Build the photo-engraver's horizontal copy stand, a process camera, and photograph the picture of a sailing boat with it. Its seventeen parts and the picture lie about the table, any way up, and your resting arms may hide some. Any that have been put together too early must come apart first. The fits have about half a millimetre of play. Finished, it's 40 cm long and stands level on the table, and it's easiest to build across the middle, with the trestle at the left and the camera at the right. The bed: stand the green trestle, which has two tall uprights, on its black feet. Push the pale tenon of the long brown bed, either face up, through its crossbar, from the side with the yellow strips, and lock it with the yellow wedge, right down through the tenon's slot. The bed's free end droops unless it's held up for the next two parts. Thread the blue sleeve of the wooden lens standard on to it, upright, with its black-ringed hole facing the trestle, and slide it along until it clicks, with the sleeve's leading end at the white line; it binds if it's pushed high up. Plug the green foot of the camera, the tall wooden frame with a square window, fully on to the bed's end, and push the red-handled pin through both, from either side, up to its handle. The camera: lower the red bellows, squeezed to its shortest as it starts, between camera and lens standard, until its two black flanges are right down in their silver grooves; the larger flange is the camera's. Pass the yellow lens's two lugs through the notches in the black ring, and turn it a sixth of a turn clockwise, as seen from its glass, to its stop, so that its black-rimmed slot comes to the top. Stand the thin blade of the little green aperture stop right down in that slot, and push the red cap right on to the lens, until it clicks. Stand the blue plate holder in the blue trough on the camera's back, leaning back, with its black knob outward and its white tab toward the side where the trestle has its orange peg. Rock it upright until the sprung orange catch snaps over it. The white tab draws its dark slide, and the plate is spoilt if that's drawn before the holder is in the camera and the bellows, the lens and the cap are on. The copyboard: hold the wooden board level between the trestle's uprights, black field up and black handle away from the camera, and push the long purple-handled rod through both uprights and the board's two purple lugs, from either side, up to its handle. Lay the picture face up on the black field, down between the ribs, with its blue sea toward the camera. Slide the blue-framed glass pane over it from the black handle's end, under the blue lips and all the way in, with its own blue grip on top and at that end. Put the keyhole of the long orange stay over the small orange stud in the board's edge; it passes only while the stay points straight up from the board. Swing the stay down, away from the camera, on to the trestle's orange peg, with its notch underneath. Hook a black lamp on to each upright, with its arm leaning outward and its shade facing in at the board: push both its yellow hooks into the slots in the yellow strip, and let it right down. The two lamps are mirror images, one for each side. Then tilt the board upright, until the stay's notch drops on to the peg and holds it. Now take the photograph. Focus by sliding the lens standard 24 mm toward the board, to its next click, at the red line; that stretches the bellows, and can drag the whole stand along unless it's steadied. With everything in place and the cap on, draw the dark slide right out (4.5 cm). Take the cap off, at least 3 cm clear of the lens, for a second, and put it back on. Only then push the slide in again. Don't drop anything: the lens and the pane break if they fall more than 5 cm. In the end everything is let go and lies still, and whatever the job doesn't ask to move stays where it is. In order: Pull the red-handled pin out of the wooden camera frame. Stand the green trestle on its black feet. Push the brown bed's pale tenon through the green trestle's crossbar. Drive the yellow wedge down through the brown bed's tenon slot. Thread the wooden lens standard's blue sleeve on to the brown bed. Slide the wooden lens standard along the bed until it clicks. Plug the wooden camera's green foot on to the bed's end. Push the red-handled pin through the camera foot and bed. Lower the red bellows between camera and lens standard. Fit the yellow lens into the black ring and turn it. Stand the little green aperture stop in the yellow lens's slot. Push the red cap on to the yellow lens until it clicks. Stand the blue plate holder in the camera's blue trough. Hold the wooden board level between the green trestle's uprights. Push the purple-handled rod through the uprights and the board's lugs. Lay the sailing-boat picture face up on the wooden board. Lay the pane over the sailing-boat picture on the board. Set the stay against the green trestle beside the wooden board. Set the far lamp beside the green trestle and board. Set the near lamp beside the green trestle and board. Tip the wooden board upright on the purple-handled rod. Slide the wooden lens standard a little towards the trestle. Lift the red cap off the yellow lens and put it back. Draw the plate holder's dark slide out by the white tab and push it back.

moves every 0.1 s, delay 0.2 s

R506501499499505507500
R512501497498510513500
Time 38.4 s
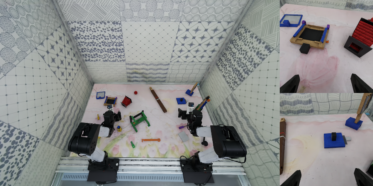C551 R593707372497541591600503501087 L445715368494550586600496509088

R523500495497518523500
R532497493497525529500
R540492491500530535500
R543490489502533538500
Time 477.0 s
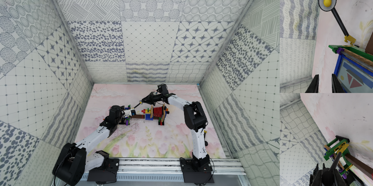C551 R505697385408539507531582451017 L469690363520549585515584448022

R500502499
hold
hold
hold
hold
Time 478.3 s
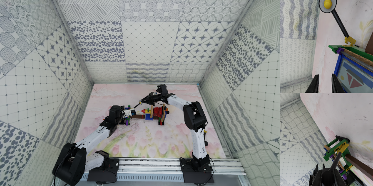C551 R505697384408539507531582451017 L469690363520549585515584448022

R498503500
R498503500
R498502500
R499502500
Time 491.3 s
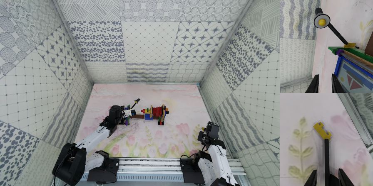C551 R622718315539585536586481452034 L469690363520549585515584448022

R506508516505498500500
R504509510503498501500
R502506508503498501500
R500504507502498501500
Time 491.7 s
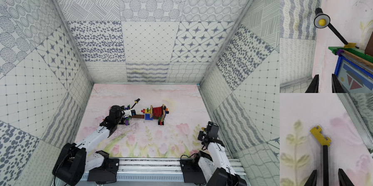C551 R624721318540584537586480452034 L469690363520549585515584448022

R499504506
R499506503500499502500
R499508502
R499505502
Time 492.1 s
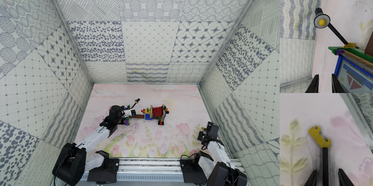C551 R625723318540584536586480453034 L469690363520549585515584448022

R498502503
R497499504
R497499504
R497499504
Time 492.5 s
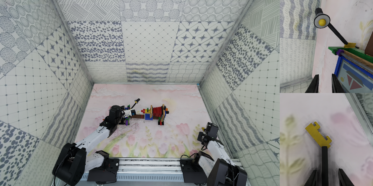C551 R625725318540585535586480452034 L469690363520549585515584448022

R497499504
R497499503
R498499502
R499499502
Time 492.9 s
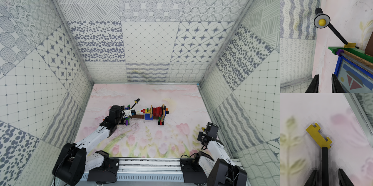C551 R625725318539585536586481453034 L469690363520549585515584448022

hold
R500499501500500500466
R500499500500500500466
R501499500500500500486
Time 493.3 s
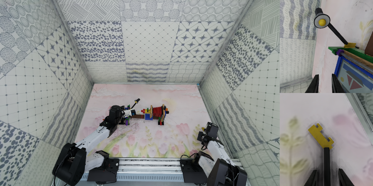C551 R625725318538585537586482453014 L469690363520549585515584448022

R501499500499500500491
R500499500499500500491
R501499500499500500491
hold
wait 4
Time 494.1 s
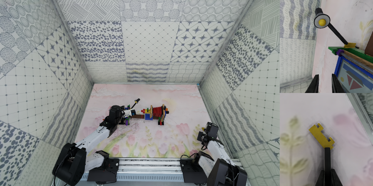C551 R625725318538585536587482453010 L469690363520549585515584448022

hold
hold
R499495496498500500491 L498507493494499498500
R497489491495500501491 L497513487488498496500
R496470501497496497491 L493515477481495491500
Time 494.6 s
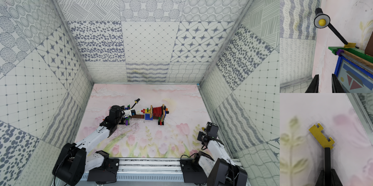C551 R625725318537586536587481454010 L469691363520549585515584448022

R495455512499491493491 L490514471476493488500
R490443524502485489491 L486510465474489485500
R486438530503482486491 L485509459472488484500
R481437528504481484491 L487508460474488485500
